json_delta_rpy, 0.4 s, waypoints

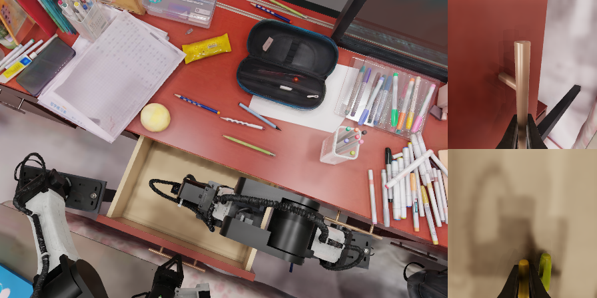R 41 -31 37, 0 18 -98, 99 -15 -2, 11. L -124 21 68, 70 -10 -71, -70 11 -71, 9. Camera 28 -74 1027, 17 3 -99, 20 -98 0

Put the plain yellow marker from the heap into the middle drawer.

{"right": {"position": {"x": 0.1, "y": 3.2, "z": -3.0}, "rotation": {"roll": 0.5, "pitch": -1.5, "yaw": -0.5}, "grip": 0.00}, "left": {"position": {"x": 0.3, "y": 0.0, "z": 0.0}, "rotation": {"roll": 0.0, "pitch": -0.1, "yaw": 0.0}, "grip": 0.00}}
